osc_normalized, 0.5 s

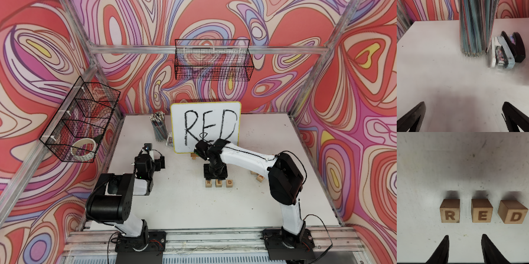R 241 -9 78, -2 0 -100, 0 -100 0, 41. L 380 306 64, 89 7 -46, 5 -100 -5, 94. Camera -133 72 882, 64 -1 -77, -2 -100 0

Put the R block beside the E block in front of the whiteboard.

[-0.064, -0.406, 0.063, 0.001, 0.008, 0.006, 0.11, 0.000, 0.000, 0.000, 0.000, 0.000, 0.000, -1.00]
